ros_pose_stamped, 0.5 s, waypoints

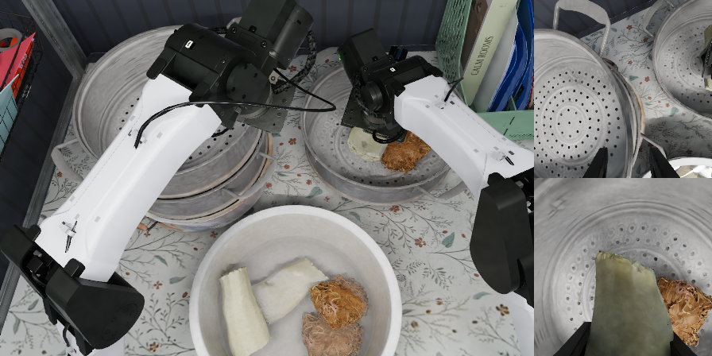R 512 -99 84, 44 -6 -90, -31 -95 -8, 57. L 418 94 266, 55 7 -83, -25 -94 -25, 38. Camera 3 1 793, 48 11 -87, 6 -99 -10
right_pose: {position: {x: 0.5119, y: -0.0992, z: 0.0842}, orientation: {x: -0.960, y: 0.164, z: -0.226, w: 0.005}}
right_gripper: {position: 0.0574}
left_pose: {position: {x: 0.4175, y: 0.0944, z: 0.2663}, orientation: {x: -0.944, y: 0.159, z: -0.276, w: 0.085}}
left_gripper: {position: 0.0380}

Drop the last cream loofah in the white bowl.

right_pose: {position: {x: 0.3528, y: -0.0648, z: 0.1782}, orientation: {x: -0.970, y: 0.041, z: -0.208, w: 0.122}}
right_gripper: {position: 0.0172}
left_pose: {position: {x: 0.4176, y: 0.0947, z: 0.2663}, orientation: {x: -0.944, y: 0.159, z: -0.276, w: 0.085}}
left_gripper: {position: 0.0376}
